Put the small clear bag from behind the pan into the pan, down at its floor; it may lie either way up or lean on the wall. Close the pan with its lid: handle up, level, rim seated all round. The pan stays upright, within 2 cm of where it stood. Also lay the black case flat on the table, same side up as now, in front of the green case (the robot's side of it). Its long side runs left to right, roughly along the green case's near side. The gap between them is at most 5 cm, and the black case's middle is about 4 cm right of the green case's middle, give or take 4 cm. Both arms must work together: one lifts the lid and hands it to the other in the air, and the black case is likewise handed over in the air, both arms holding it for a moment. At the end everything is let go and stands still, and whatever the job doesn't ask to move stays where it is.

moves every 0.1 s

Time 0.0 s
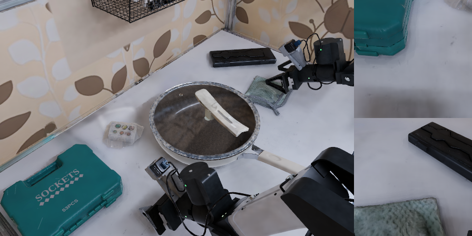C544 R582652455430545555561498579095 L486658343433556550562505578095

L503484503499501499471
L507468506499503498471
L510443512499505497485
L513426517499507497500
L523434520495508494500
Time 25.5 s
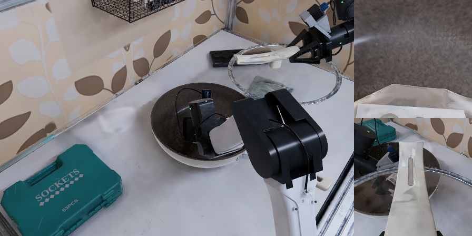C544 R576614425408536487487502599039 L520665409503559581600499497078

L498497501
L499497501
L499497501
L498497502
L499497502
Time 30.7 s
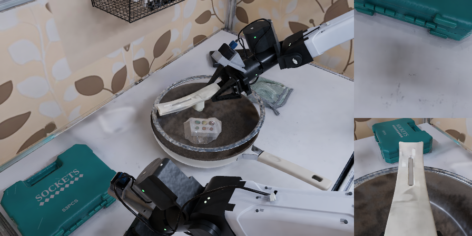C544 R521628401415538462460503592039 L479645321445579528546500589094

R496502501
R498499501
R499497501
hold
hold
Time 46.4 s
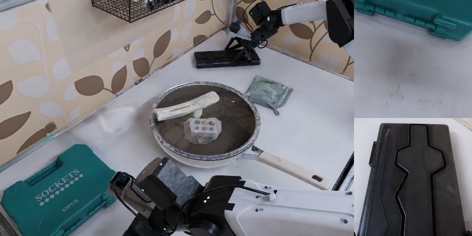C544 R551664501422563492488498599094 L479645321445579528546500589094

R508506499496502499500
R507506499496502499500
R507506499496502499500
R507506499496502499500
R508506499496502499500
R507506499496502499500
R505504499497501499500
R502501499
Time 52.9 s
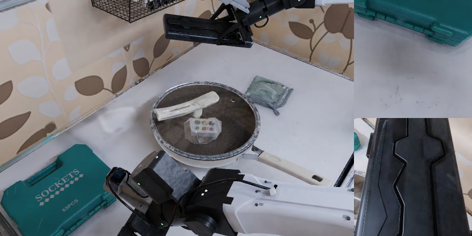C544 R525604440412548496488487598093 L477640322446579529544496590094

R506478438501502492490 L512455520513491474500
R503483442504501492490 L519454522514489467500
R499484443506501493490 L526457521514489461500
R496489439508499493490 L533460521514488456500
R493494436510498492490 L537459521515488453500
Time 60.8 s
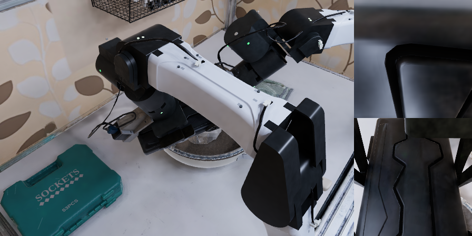C544 R511611367430571496461467586094 L499614363528586544462468587092

R510488500
R518486504498502500500 L500496500
R525486507495502499500 L501495500
R535494513488504500500 L499496499501499501490
R539501518481506501500 L498496497
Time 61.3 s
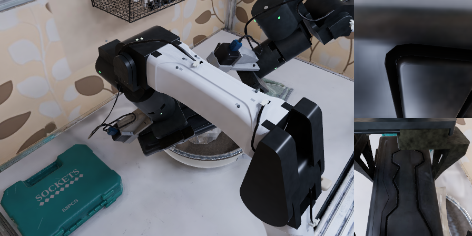C544 R518599368424565494464466587094 L499615363528586543462469587092

R539508522476507502500 L490500488499496501490
R533506526472509505500 L484504479497493501490
R526505521472508505500 L472510465494488501490
R523506516473506505500 L463512455492485502490
R511509506481503502500 L460511451491484504490
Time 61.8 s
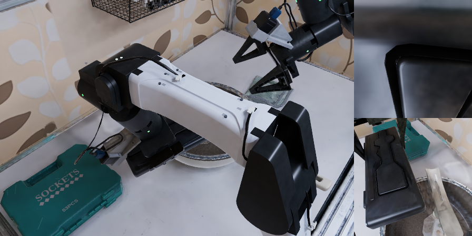C544 R536595379416552486478491597094 L490621353525588539450477584092

R503515501487501498500 L461510452491485505490
R496518497492499496500 L463513453491486504490
R497524498495499493500 L463515452491486504490
R498528499497499492500 L464522455491487503490
R499529500497499491500 L467529459491489502490
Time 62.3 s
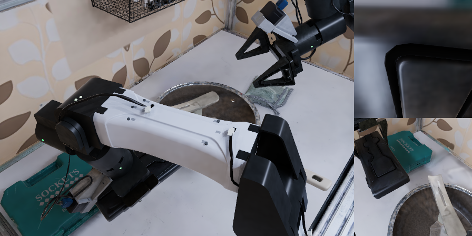C544 R536593379414547482478497597094 L476627334515593533435484574092

R499528500498500492500 L470540465491492500490
R498523501499500493500 L472549468491495498490
R499517501500500495500 L473554472492496498490
R500509501500500497500 L475555473492497498490
R501504501 L479550480493498499490
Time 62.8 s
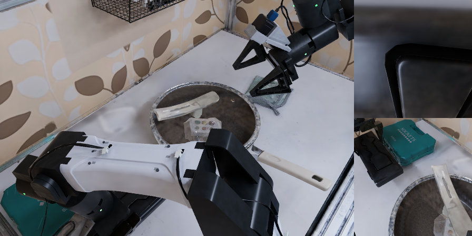C544 R535599379417552481477500597094 L468645324518595526428495569092

L482546486494499499490
L487540493495500500490
L491536497496501499490
L495528497497501499490
L496523497
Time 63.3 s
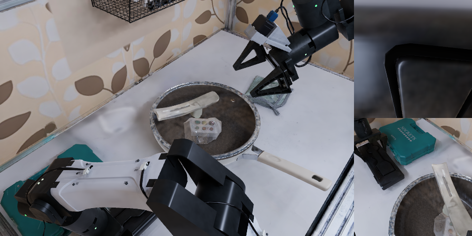C544 R536599379417552481477500597094 L464661322521595521428500569092

L499517497
L500513497
L501509497
L501506496
L502505496
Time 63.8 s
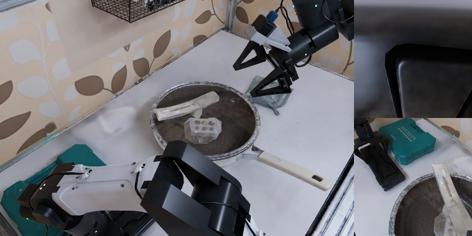C544 R536599379417552481477500597094 L463665322519596522428499569092

L503504495
L503504495
L504504495497500499490
L504504496
L503503497
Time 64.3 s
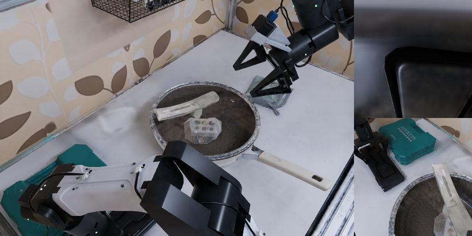C544 R536599379417552481477500597094 L463666321519596520428500569092

L503502498
L502502498
L503502498
L502502498
L502502498
L502501499
L503501499
L502501499
L502501499
L502501499
L502501499
L502501499
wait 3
L500499500500500499514
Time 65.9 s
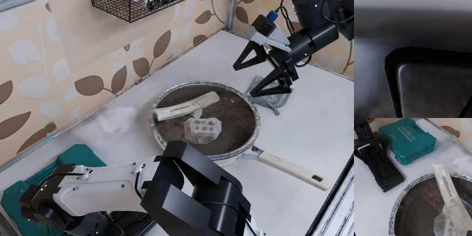C544 R536599379417552481477500597094 L463666321520596520428500569092

L500498500
L500493500
L499488501
L498478501
L496468501
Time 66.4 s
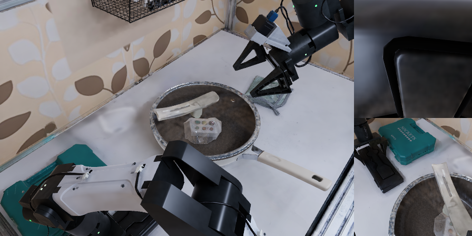C544 R536599379417552481477500597094 L465664321523595519428504569094

L495452502503500504500
L496441502504500506500
L501430501506500510500
L503420500508500513500
L505424499510500514500
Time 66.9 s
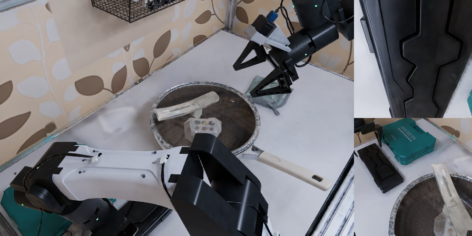C544 R536599379417552481477500597094 L467647320520596521428500569094

L505434499510500512500
L501456500508500509500
L497473502506501507500
L493482504505501506500
L492483504505501507500
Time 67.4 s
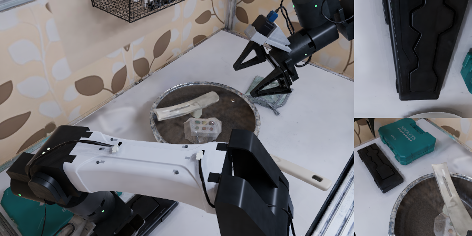C544 R536599379417552481477500597094 L470638319516596525427494569094

L491483504504501507500
L491483504504501507500
L491484503504501507500
L493486502503500506500
L495491501502500504500
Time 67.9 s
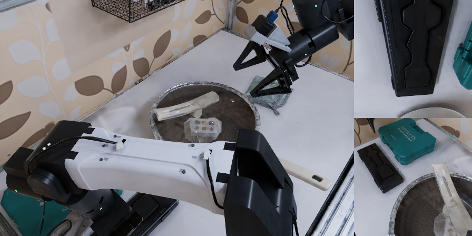C544 R536599379417552481477500597094 L469634320512595528428489569094

L496496501
L497501501
L498502500
L499502500
L499503500
L499502500
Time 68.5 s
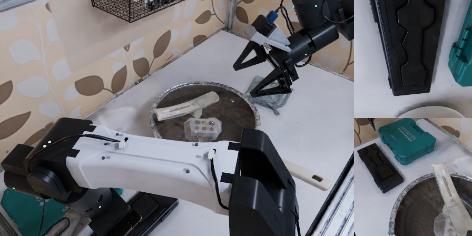C544 R536599379417552481477500597094 L468633320510595529429487569094

L500502500
L500502500
L500502500
L500502500
L500502500
L500502500
L500502500
L500502500
hold
hold
L500502500
L500502500
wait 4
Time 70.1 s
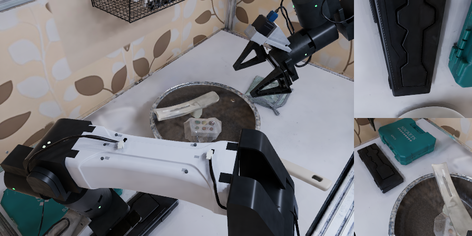C544 R536599379417552481477500597094 L468633320510595529429487569094

done
